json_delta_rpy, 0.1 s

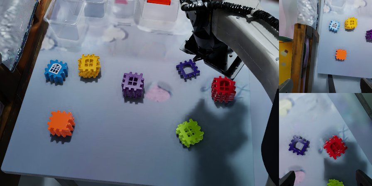R 381 -179 146, 26 -28 -92, -65 -76 5, 86. L 272 274 315, 45 0 -89, 0 -100 0, 94. Camera -31 -20 733, 49 2 -87, 0 -100 -2

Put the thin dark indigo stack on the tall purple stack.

{"right": {"position": {"x": 13.4, "y": 9.7, "z": -18.7}, "rotation": {"roll": -0.1, "pitch": -0.3, "yaw": -6.4}}}
